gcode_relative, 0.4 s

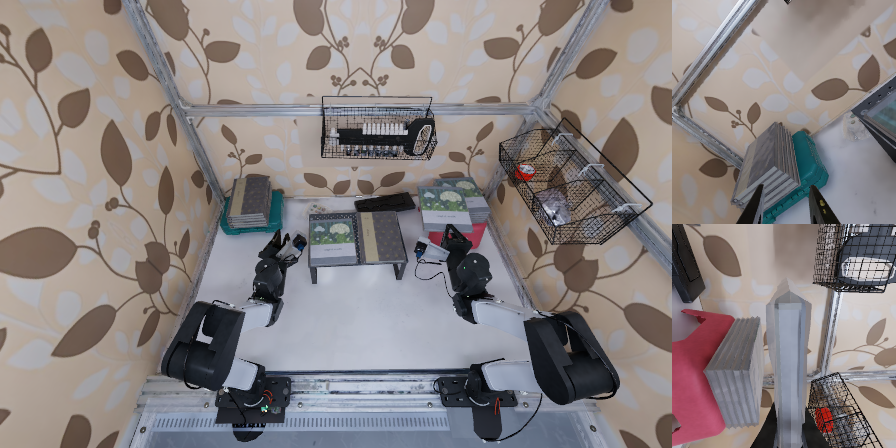R 397 -268 227, 100 -5 6, -6 1 100, 12. L 395 246 204, 100 -1 2, 0 -70 -71, 30. Camera -120 71 887, 63 1 -77, 0 -100 -1

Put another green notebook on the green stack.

T1 G91 G1 X48.6 Y-90.3 Z0.2 A0.2 B0.5 C0.1 S0.0
T2 G91 G1 X-49.9 Y-97.0 Z14.3 A11.3 B3.4 C-0.9 S42.7
